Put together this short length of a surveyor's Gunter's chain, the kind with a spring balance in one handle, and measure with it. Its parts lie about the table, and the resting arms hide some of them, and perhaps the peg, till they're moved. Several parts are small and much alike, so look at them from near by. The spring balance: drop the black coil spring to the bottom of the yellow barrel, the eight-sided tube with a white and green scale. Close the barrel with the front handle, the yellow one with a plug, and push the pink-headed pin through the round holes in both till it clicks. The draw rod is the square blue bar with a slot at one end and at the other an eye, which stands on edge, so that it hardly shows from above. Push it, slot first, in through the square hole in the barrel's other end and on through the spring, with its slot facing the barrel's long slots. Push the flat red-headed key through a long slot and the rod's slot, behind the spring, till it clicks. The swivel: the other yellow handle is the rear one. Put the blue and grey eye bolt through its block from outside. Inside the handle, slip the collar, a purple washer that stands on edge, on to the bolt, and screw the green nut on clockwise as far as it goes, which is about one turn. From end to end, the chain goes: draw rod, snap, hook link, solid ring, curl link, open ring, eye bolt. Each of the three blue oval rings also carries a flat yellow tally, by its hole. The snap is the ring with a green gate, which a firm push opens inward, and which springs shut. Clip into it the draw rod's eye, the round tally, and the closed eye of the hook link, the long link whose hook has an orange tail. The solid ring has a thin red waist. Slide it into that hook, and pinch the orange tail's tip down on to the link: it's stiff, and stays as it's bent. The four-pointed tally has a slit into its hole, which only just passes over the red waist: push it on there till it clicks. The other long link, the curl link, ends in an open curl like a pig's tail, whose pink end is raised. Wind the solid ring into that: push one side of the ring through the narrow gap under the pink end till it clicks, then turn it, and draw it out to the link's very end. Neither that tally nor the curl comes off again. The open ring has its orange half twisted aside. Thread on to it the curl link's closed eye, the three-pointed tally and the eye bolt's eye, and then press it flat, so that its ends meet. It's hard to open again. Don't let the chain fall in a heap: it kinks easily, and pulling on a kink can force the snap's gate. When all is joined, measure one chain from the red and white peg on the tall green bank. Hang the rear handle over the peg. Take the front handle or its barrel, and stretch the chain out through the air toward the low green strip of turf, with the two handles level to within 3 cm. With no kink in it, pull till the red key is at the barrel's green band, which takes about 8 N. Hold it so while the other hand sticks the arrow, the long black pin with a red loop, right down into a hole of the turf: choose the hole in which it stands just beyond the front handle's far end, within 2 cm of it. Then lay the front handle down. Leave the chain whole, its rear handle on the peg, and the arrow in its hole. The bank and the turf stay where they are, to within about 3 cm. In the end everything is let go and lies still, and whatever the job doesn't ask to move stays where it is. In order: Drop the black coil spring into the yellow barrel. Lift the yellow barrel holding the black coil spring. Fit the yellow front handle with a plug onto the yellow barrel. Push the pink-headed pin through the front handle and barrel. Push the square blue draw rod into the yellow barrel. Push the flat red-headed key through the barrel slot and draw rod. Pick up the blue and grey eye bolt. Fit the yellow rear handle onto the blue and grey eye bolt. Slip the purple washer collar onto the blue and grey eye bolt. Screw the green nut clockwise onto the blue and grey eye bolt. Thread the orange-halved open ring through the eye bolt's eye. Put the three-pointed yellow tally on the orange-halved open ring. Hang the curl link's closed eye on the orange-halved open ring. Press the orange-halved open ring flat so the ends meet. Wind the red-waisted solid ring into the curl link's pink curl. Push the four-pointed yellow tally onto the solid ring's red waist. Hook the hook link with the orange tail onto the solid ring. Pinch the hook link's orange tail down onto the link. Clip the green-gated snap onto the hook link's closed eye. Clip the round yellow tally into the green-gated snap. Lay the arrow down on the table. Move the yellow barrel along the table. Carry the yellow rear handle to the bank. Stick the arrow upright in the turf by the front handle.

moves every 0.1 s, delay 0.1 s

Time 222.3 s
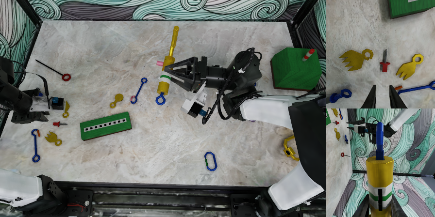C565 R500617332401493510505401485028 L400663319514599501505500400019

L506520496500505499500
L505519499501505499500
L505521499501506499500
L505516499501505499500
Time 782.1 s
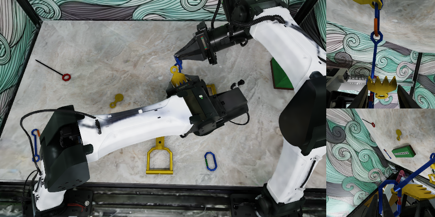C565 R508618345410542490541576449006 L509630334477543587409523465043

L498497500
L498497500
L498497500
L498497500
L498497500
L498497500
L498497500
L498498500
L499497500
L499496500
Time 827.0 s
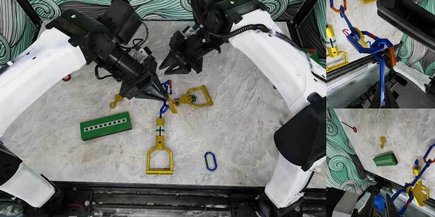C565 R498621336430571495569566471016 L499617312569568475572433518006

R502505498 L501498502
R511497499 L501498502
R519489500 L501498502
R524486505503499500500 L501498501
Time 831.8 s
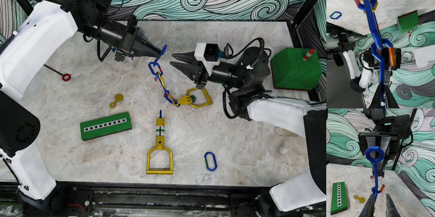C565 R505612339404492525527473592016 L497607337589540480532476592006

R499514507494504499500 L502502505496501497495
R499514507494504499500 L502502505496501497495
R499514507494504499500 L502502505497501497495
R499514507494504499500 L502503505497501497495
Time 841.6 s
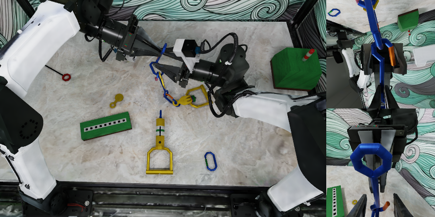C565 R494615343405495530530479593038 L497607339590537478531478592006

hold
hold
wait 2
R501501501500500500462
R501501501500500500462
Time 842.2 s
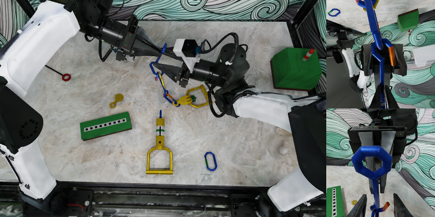C565 R494615343405495530531478593019 L497607339590537478531479593006

R500501500500500500483
R501501502499501500490
R501501501499501500490
R501501501499501500490
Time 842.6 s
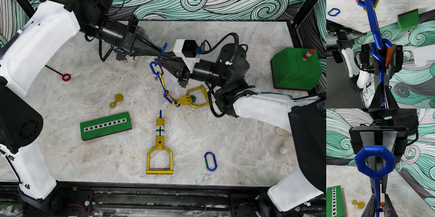C565 R494615342405495529530477593012 L497607339590537478531479593006

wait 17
R500501502499500501514
R500501502499500501511
R500500502499500500509
R498501498
R498501498
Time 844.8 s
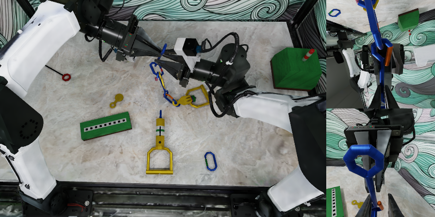C565 R495615343405495531532480593023 L497607338590537478532478592006

R498500498
R509501495
R519501492
R528503488498499499500
R531500485494499500500
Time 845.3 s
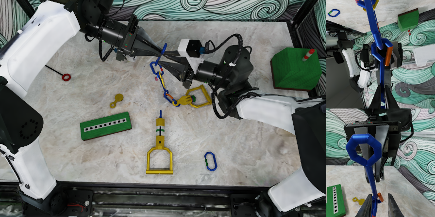C565 R501617344407497536536483592023 L497607338590537478532478592006

R515500480488497499500
R499503478482495499500
R492508479478496497500
R491515480474497496500
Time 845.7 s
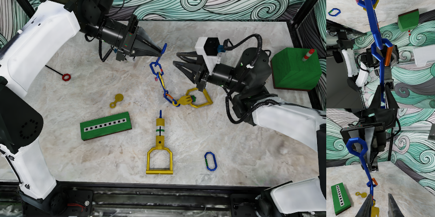C565 R507616340409503540540500591023 L497607338590537478531479593006

R492520479473499495500
R493522478472500494500
R495524476472501493500
R496525474473501492500
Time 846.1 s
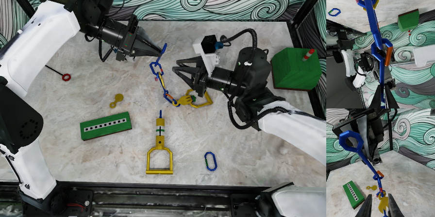C565 R507620336412518543547522586023 L497607338590537478531479593006

R498526473473502492500
R498527471474502491500
R500528469474503490500
R501527467475503489500
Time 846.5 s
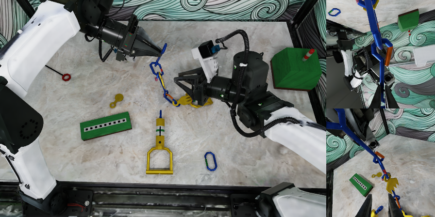C565 R509627330417534544555537575023 L497607338590537478531479593006

R504527465476504488500
R505526464477504488500
R507525463478505487500
R508525462479505487500
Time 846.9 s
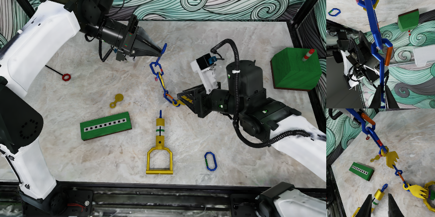C565 R512635321427554541567546558023 L497607338590537478531479593006

R511525460480506485500
R513524459481506484500
R516524458482506483500
R518524459483507483500
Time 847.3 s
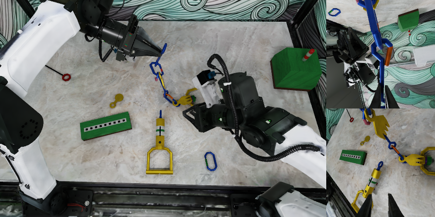C565 R517642309441573535580544542023 L497607338590537478531479593006

R512516470487504488500
R514515470488504487500
R517516468489505485500
R512511471491502488500
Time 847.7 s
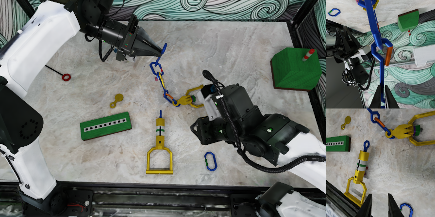C565 R523648301457585530589535529023 L497607339590537478531479593006

R516510470492503486500
R521512469492505484500
R516510473493503487500
R521509473493504485500
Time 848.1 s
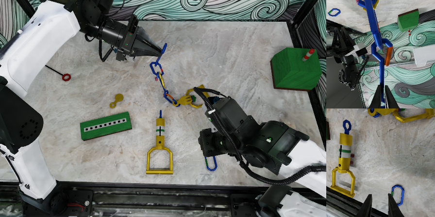C565 R530651292474593527596522520023 L497607339590537478531479592006

R523509474494504484500
R522508473494503485500
R519509478495502487500
R517511483496501489500
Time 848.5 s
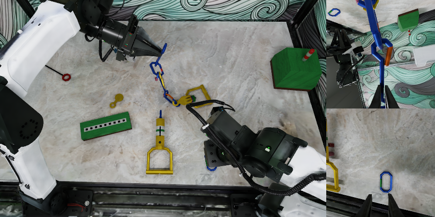C565 R536653286487596525599510514023 L497607339590537478531479592006

R514514485496500490500
R511513486496499492500
R505509489497498495500
R501508492497497497500
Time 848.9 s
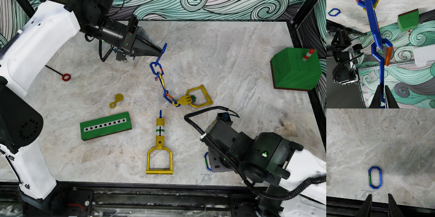C565 R540656284496597525599501510023 L497607339590537478531479592006

R498509494497497499500
R496511495497496499500
R495512496497496500500
R494511497497496500500
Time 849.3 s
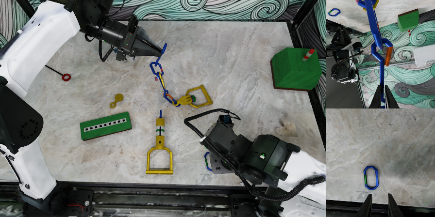C565 R541658283498597525600499509023 L497607339590537478531479592006

R493509497497496501500
R493506497497496501500
R493504497497496501500
R493504496497495500500
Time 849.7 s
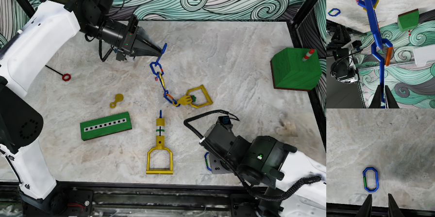C565 R541660284498597525600500509023 L497607339590537478531479592006

R494504495496495500500
R494504495496495500500
R495504495496496500500
R494504495496495500500
R494503495496495500500
R494503495496495500500
R494503495496495500500
R494503495496495500500
R494503495496495500500
R494502495497496501500
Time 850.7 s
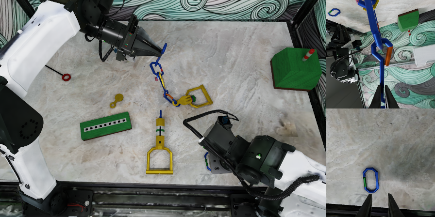C565 R541660284499597524600499510023 L497607339590537478531479592006

R494501497498497502500
R495500498499498502500
R496500498
R497500498
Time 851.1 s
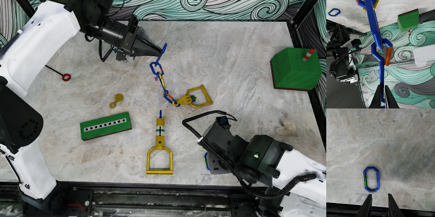C565 R541661283498597523599499511023 L497607339590537478531479592006

R497500498
R497500498
R497500498
R497500498
R497500498
R498500498
R498499498
hold
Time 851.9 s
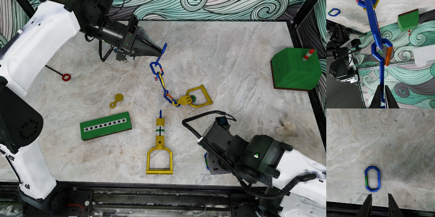C565 R540661283497597522599500512023 L497607339590537478531479592006

hold
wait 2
R500508501500499500495
R500517501500499500495
R500524502
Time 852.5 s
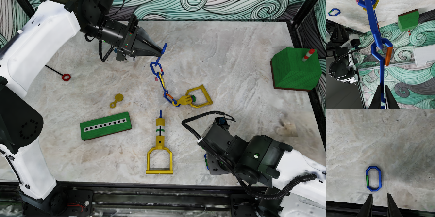C565 R540663283497597522599500513018 L497607339590537478531479592006

R501525502
R498520504
R497512504
R498510504
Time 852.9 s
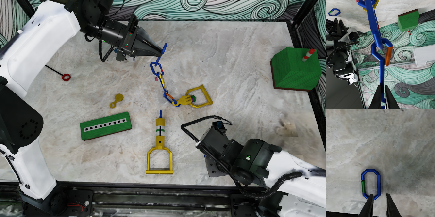C565 R540669283497598521599500514018 L497607339590537478531479592006

R499510503
R501512502
R501513502
R501512502
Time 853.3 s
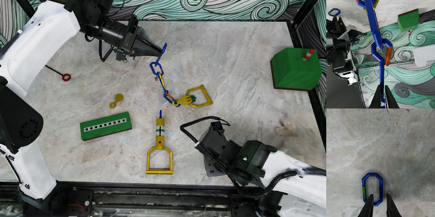C565 R539671283497597522599500514018 L497607339590537478531479592006

R501511503
R502508502
R502506502
R503504501
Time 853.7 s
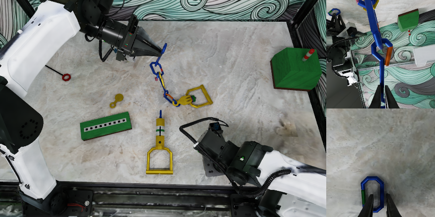C565 R539673284496597522599501515018 L497607339590537478531479592006

R503504501
R504504500
R504504500
R505504500
R505504500
R505504500
R504504500
R504504500
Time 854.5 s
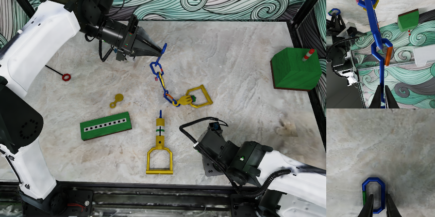C565 R539673284496597523599501514018 L497607339590537478531479592006

R504503500
R503502500
R503502500
R503502500
R503502500
R503502500
R503502499
R503502499
R502502500
R502502500
R502501500
R502501500
R502501500
R502501500
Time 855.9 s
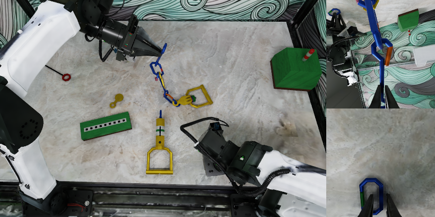C565 R539673284496597522599501514018 L497607339590537478531479592006

R502501500
R501501500
hold
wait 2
R501501499500500500483
